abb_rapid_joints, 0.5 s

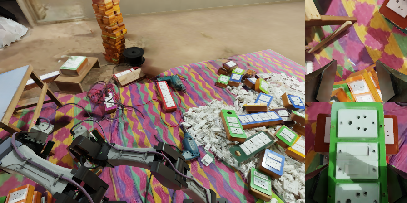R joints 72 127 104 -13 24 13, 243 320 127, 62 58 -52, 70 -71 4, 81. L joints 67 72 77 -64 29 79, 163 484 240, 63 23 -74, -19 -88 -44, 69. Camera -112 1 816, 70 0 -72, -2 -100 -2
T_ROB_R: MoveAbsJ [72.3,126.6,104.4,-12.7,24.4,13.4], vmax, fine, tool0;
T_ROB_R: g_MoveTo 81.0;
T_ROB_L: MoveAbsJ [67.5,72.2,77.3,-63.7,29.4,79.3], vmax, fine, tool0;
T_ROB_L: g_MoveTo 69.4;

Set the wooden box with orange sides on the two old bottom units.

T_ROB_R: MoveAbsJ [72.2,128.8,103.7,-11.9,23.9,13.2], vmax, fine, tool0;
T_ROB_R: g_MoveTo 65.4;
T_ROB_L: g_MoveTo 70.0;
